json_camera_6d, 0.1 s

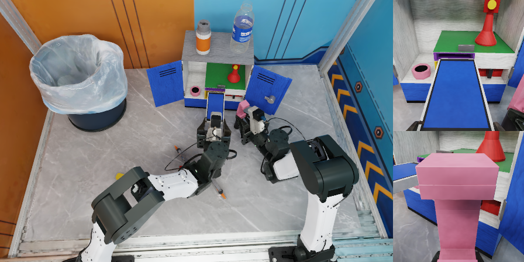R 161 -51 907, -51 -72 47, 86 -45 24, 26. L 60 -31 838, 9 -81 58, 100 8 -5, 60. Camera 860, 0 -47 -88
{"right": {"position": [0.161, -0.051, 0.907], "rotation": [-0.042, -0.530, -0.847, 0.860, -0.450, 0.239], "gripper": 0.026}, "left": {"position": [0.060, -0.031, 0.838], "rotation": [0.005, -0.581, -0.814, 0.996, 0.077, -0.048], "gripper": 0.060}}

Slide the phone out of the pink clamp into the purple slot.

{"right": {"position": [0.165, -0.042, 0.924], "rotation": [-0.061, -0.587, -0.807, 0.870, -0.428, 0.246], "gripper": 0.016}, "left": {"position": [0.058, -0.037, 0.840], "rotation": [0.018, -0.579, -0.815, 0.997, 0.076, -0.032], "gripper": 0.049}}
